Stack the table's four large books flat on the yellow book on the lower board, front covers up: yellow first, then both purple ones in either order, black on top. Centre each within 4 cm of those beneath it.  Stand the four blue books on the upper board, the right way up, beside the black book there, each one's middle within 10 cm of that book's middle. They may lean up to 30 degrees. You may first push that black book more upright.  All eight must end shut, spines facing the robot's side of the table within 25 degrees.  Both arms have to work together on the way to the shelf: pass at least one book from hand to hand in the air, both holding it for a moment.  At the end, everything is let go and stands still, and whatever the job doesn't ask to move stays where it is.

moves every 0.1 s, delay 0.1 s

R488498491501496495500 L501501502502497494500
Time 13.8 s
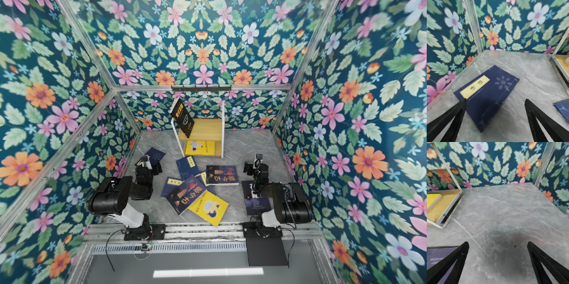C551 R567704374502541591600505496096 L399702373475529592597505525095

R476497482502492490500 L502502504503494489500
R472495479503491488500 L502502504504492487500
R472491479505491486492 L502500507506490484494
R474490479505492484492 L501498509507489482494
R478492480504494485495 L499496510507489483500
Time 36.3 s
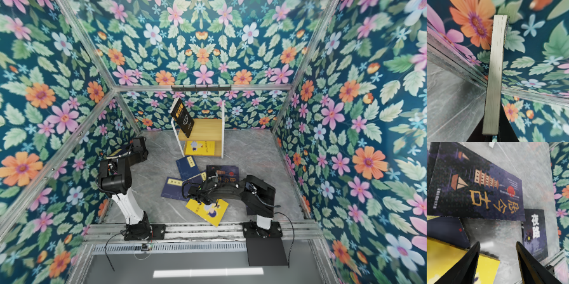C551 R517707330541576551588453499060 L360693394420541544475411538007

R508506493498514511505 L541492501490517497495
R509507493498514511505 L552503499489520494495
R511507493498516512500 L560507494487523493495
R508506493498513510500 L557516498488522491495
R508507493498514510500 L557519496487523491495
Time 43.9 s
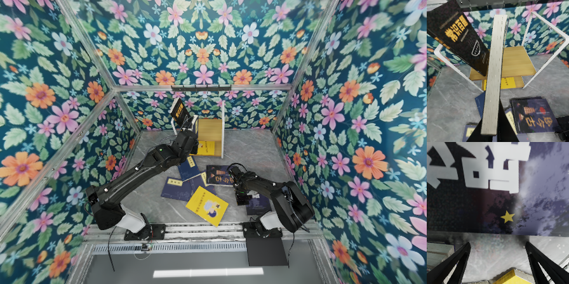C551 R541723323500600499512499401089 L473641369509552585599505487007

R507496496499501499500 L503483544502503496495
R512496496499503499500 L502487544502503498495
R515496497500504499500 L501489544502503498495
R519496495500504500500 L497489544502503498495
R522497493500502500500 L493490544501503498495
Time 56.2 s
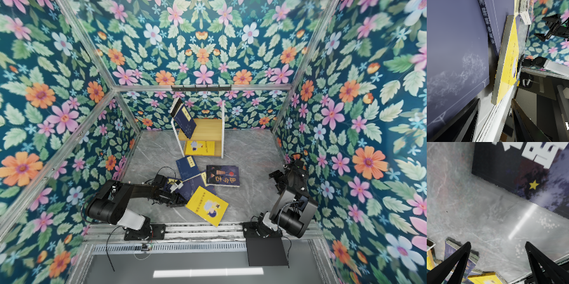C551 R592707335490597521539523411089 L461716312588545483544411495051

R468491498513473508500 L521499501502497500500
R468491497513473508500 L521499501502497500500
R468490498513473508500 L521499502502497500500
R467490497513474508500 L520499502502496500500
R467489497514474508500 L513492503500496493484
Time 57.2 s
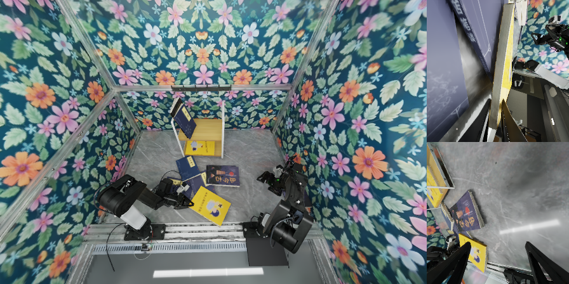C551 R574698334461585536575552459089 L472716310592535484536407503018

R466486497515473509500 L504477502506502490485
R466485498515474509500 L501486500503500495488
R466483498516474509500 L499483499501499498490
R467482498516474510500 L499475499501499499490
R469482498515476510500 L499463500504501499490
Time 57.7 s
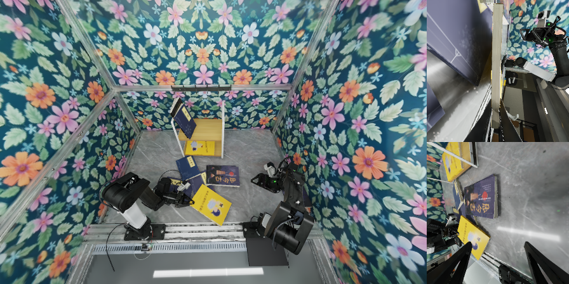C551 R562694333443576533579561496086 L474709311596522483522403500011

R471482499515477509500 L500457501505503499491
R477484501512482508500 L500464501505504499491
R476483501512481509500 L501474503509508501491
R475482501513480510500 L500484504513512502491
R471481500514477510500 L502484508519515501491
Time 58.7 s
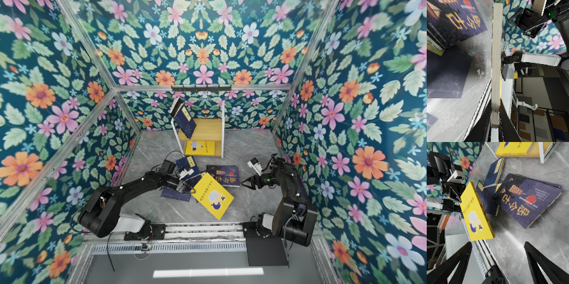C551 R544685332421560514556561556086 L477690321590535473524410463011

R472479498514477511495 L500482506525518498491
R472480498513477511495 L500482506525518498491
R472480497513478511500 L501481507525518498491
R472480497512478511500 L502481507524518498491
R480484498508485510500 L501485503517514498491
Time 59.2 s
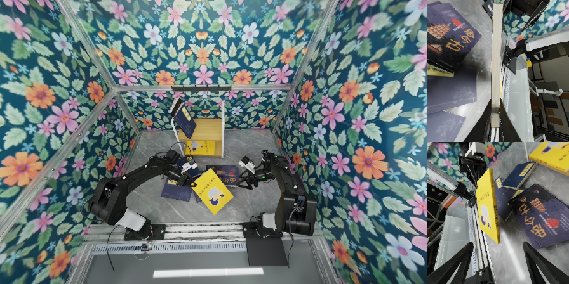C551 R534680331416554498530551580082 L478684327583547469516427433011

R483485498506487510500 L501487502515513498491
R484486497505488509500 L502487500513513498491
R483485498505488509500 L504486501513512497491
R486487498503491508500 L504486500511510496491
R491490499500495507500 L504487499509509496491
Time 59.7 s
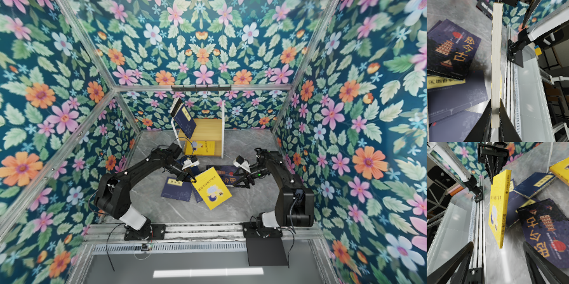C551 R528677330414550488511542590082 L478681331577555468507442419011

R494493499498498506500 L504488500508509497491
R495493500497499506500 L505487502509509497491
R495493500497500506500 L505487502510509496491
R495493500496500505500 L505486501509508496491
R496495499497500504500 L504488499506507496491
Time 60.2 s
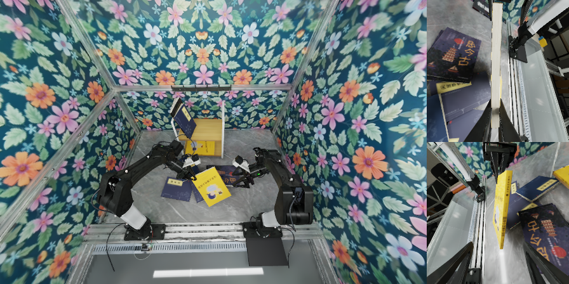C551 R527676330414548485507541591082 L478679334574560468501452412011

R498496499498500503500 L504490497504505496491
R499498499 L504492496502504496491
L504493495500503496491
L504492496500503496491
L505492496500502495491
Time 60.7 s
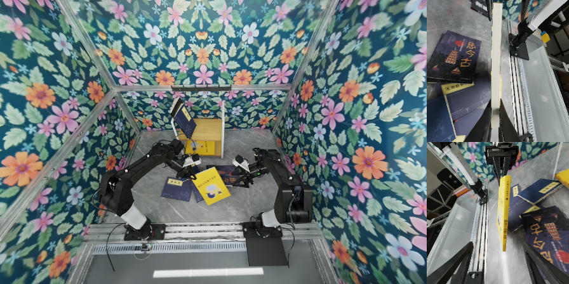C551 R526674330412545484506543590082 L478678334572561468498456410011

L505492497500502496491
L504493497500501496491
L503493498499501496491
L503494499499500496491
L502495499499500497491
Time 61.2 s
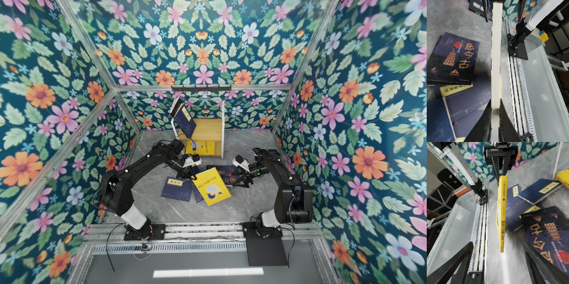C551 R526674330412545484506543590082 L479677333573560467496456410011

L501496500
L500498500
hold
hold
hold
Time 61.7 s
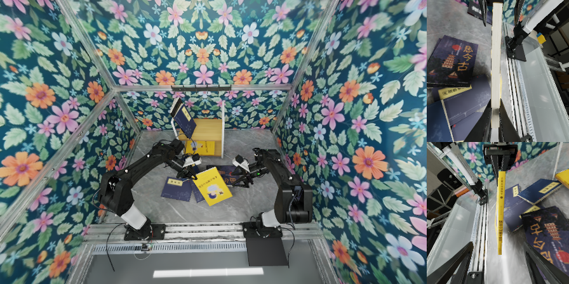C551 R526674330412545484506543590082 L479676333574558466494455411011

hold
R491506500500500499495
R482511500500500498495
R474516498499500498493
R473515499500501498500
R481509503
R484507505502503499494
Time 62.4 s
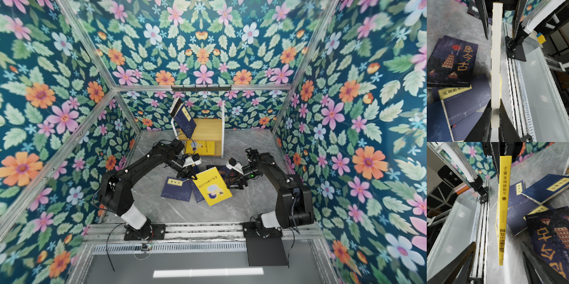C551 R519679328414547480504544589073 L479676333574558466494455411011

R485507505502503500494
R485508501
R490505502
R492503503502502500493
R492503503502502500493
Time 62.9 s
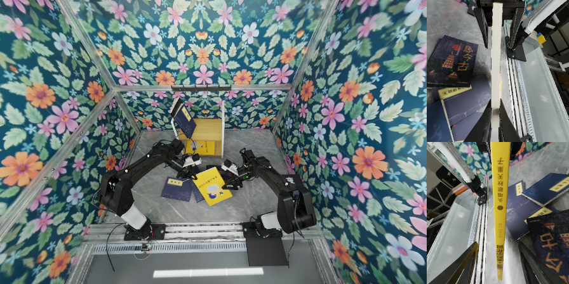C551 R513682328414547481505545589066 L479676333574558466494455411011

R491504500
R491505499
R491504500503501500500
R492504500503501500500
R495502502504501499460
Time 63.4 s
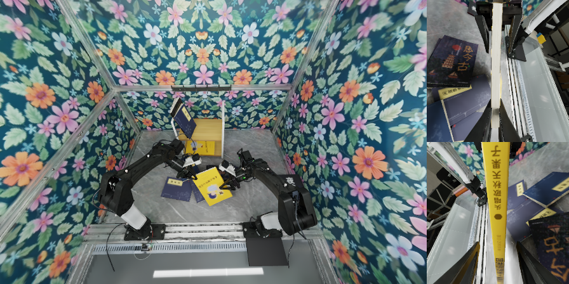C551 R510683327414546481505547588061 L479676333574558466494455411011

R498501502504502499460
R499500502504502499460
R499501501503501499479
R499501500502501500491
R500501500501501500490
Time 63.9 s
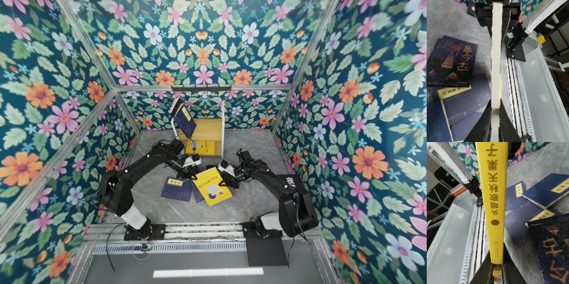C551 R509684328413547482506545589011 L479676333574558466494455411011

R500501500501501500491
hold
hold
hold
hold
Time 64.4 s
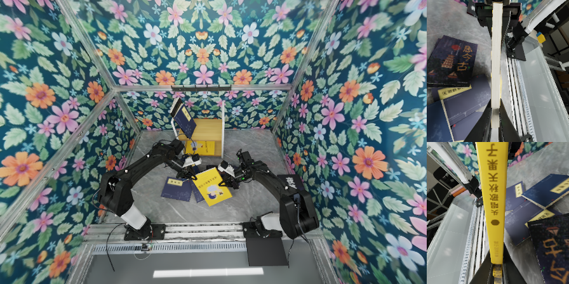C551 R509684328413547483506544590011 L479676333574559466494456410011

L500500501500499500514
L500500501500499500511
L499499501500500500529
R499496500 L497503500500501502519
R498495500 L487497504500501503516
R498495500 L477489509500501503506
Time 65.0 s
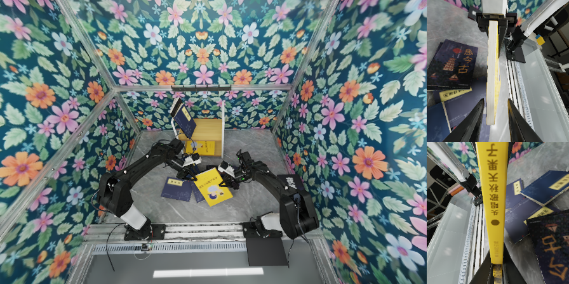C551 R510685328414549484509544589011 L480674333575557467494456410041

R509484500498506505490 L467485514499499503508
R519473499495514507490 L463489514496499503506
R517475497495512507490 L473501505494501504500
R519472494492514509490 L479516502488496503500
R521472493489516510490 L482525502485491501500
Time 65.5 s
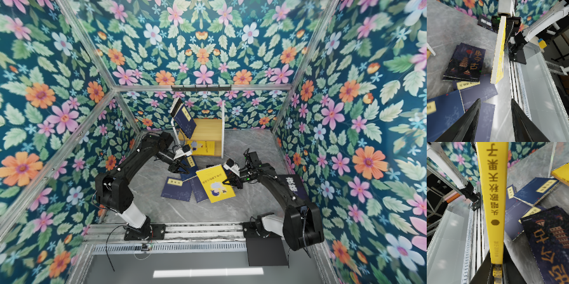C551 R515679329412547495518543588011 L470666340578556473499458409050

R517479493489513509490 L486524502487492501500
R519474493490514510490 L484525507487488501500
R521472492488515511490 L485523510487486500500
R516478493490512510490 L487521508488489500500
R517474493491514510490 L486521510488487500500
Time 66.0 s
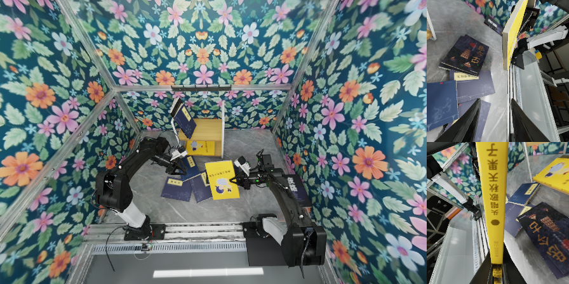C551 R524671329409540512534553578011 L465673341583551476511443418050

R517470494491515512490 L486521511487485499500
R519468497490519514490 L482528512484481499500
R517468499491520514490 L481528514484480499500
R508472499492516514490 L481526515485480499500
R504478501492514514490 L482525516485480499500
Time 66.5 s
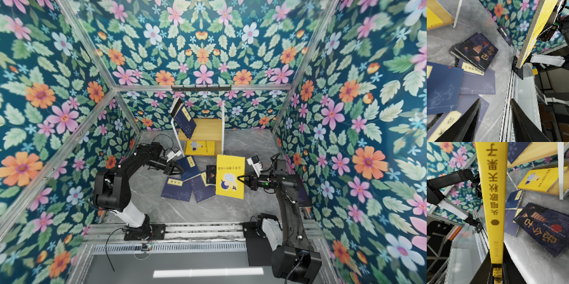C551 R532663328411533533547563562011 L459681345589544487525429434050

R501486504493512513490 L481526516484479499500
R501490507494512511490 L481527516484479499500
R501490510496512510490 L481527517484479499500
R500490513497512509490 L481527518484479499500
R499492515497514508490 L481526518484478499500
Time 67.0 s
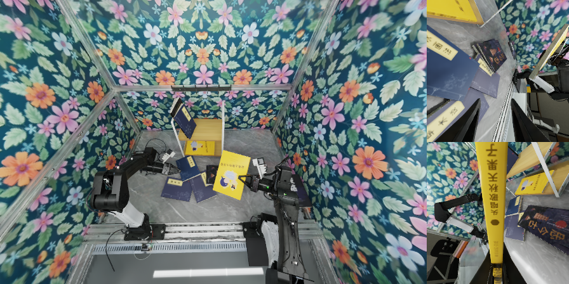C551 R533660327414525545547573549011 L452689350592540502537417459050

R498493517498515507490 L480527518484478499500
R497494520499518507490 L480527519485478499500
R497494524499521508490 L479527520485478499500
R496494526501523508490 L479527521485477500500
R497492529502525509490 L478529521484477500500
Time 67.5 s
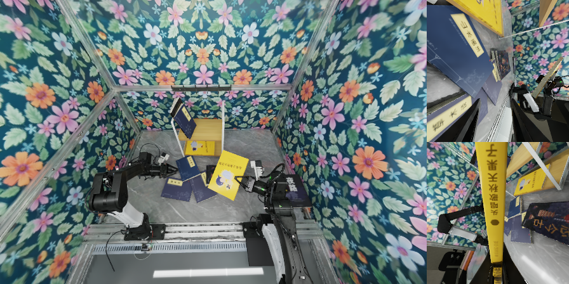C551 R528663328417522551545582536011 L445697355591537519540409489050

R498490531504526509490 L478531521484476501500
R500489533505527509490 L476534522483476502500
R500487533507528510490 L481531517487482503500
R499485533508528510490 L485525513491487504500
R496486534508529512490 L490520508495492505500
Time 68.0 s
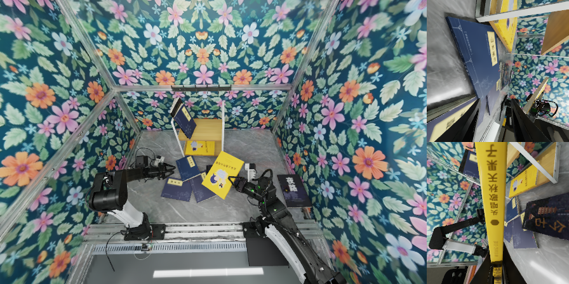C551 R521669331425524561545586523011 L440703360587537532535407514051

R495485536508530513490 L491519505497494506500
R493485537509531515490 L492519503497495506500
R493482537510531518490 L492520502497496506500
R492478536512531520490 L493518501497497505500
R491474535512531522490 L495513501498498504500
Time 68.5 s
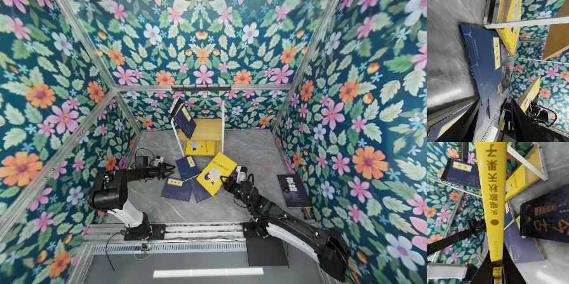C551 R511680337438527574549587509011 L439705361585540535536408518051

R489470533513530524490 L497507500500499503500
R488470531512530525490 L499502500
R486468531513530527490
R483467531512530528490
R480468532512530530490
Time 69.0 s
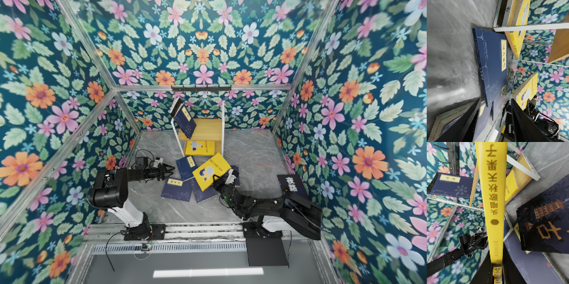C551 R502690345456524586546589499011 L438708361583543536538410520051

R479474530510530529490
R488475524509526526490
R489483521507526524490
R490488520506526522490
R487496519504525520490
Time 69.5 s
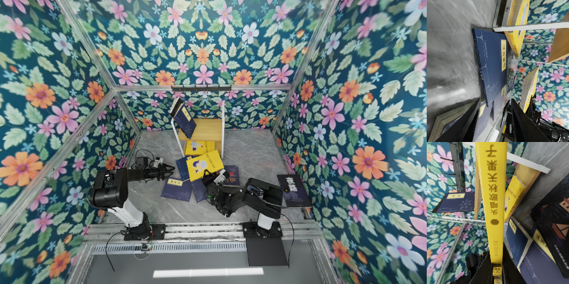C551 R490690353473513595527596495011 L438708361583543536539410519051

R495495513504520515490
R500495510503519513490
R501496509503518512490
R498499509503517511490
R498502506502514508490
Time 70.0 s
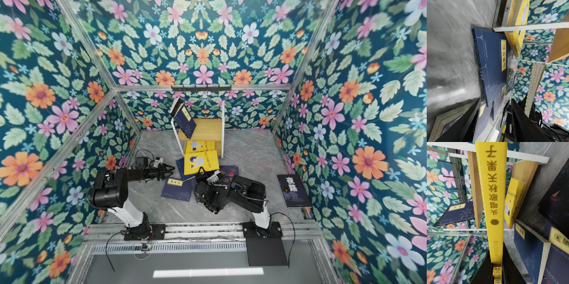C551 R483691358487509599513599492011 L438708361583543536539410519051

R501503504501513506490
R502501504501513505490
R502501504501512505490
R501503504501512504490
R502504503501512503490
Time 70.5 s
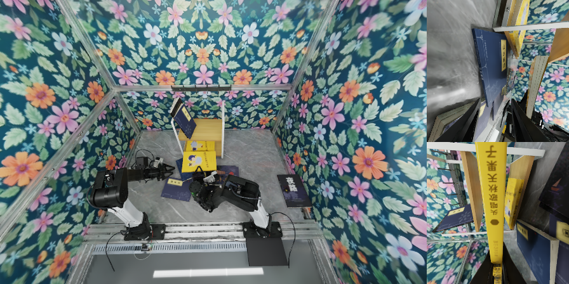C551 R480693360494509599506599491011 L438708361583543536539410519051

R503503502502511502490
R505501500502509502490
R507499500502508501490
R507497500502508502490
R507497500502508502490
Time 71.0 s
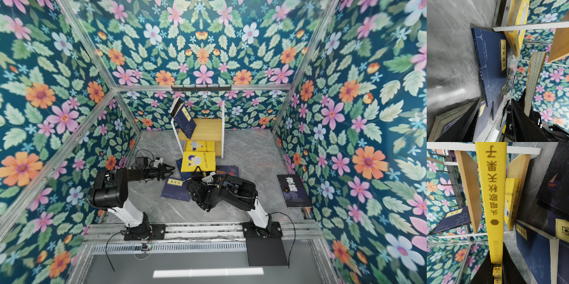C551 R479695361496510599505599490011 L438708361583543536538410519051

R507497500502508501490
R507498500502507501490
R506499499502506501490
R505499499501504501490
R503498500
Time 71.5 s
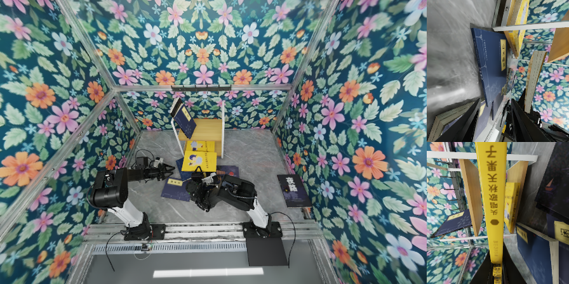C551 R480694361502509600504600491011 L438708361583543536538410519051

R500497500
R499497501
R499498500
hold
hold
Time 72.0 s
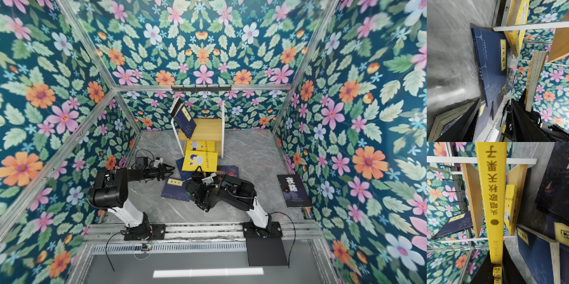C551 R480694361504508600503600492011 L438708361583543536538410519051

hold
R499501515499499500490
R499504530497499500490
R497505536496498500490
R499511543494498498490
R498518543493497496490
R496519538493496495490
R495519540493496496490
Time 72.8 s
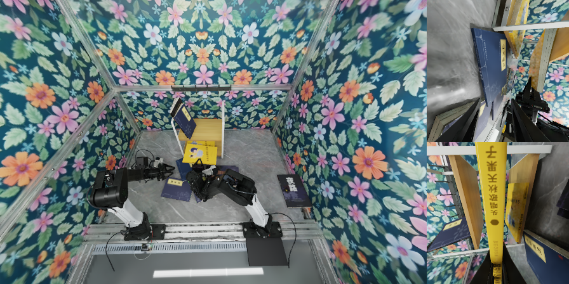C551 R480693375505511599499599489011 L438708361583543536538410519051

R496518541492496497490
R496516539493497497490
R497517540493497497490
R498520541492497497490
R497520538492497497490
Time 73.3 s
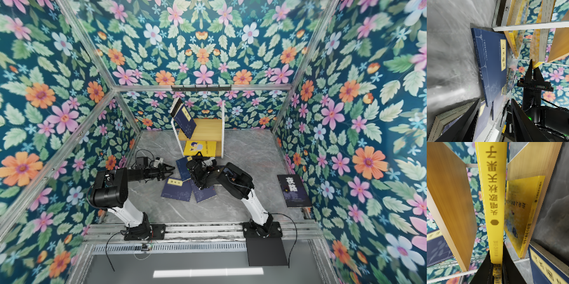C551 R479696391504516599500599484011 L438708361583543536538410519051

R499522531494497497490
R500524524495497498490
R500527519496497498490
R500527518497498498490
R500518515493497495514
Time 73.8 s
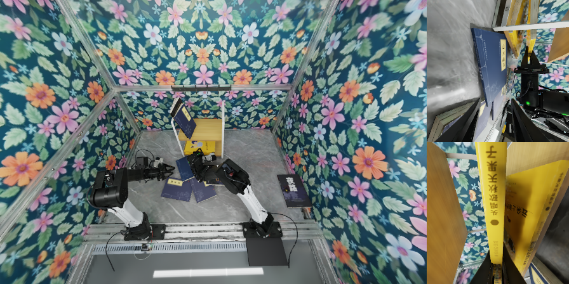C551 R478702400503521598501598479011 L438708361583543536538410519051

R500508513489497493512
R501507510483496489531
R502508508480495487520
R504508504483496489511
R506506500488497492500
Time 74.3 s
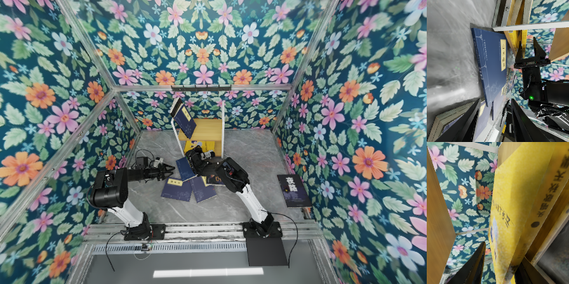C551 R476705405502531595507595469042 L438708361583543536538410519051

R507504487492497492500
R505500476495497491500
R505500466496496489500
R503500460497496487500
R502491457502498492500
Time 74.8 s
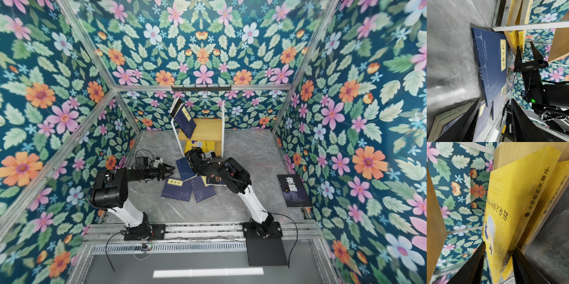C551 R477706400501539592516591462042 L438708361583543536538410519051

R505482458507500496500
R508477465509503500500
R512475468510501497500 L502506501
R514476468511499492500 L503512502
R517485472507496483500 L505518502
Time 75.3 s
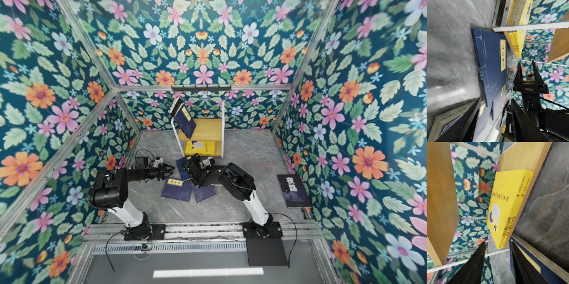C551 R476701384499531595520593470042 L438708362583543537538409519051

R516491479505494477500 L506525501
R516495485502493473500 L506528501
R517500485501492470500 L507527502
R516502484500490469500 L511519505
R515503483499489469500 L515513507
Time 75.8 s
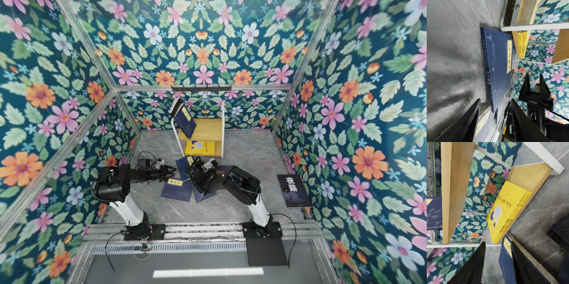C551 R481698377497526597543587478042 L439714362583542536537409519051

R514504483499489469505 L518509508
R512504482498488469505 L517509509
R510506482498488469500 L516511510498498502500
R510507481497487468500 L516511510498498502500
R511508482497487468500 L516510511498498502500
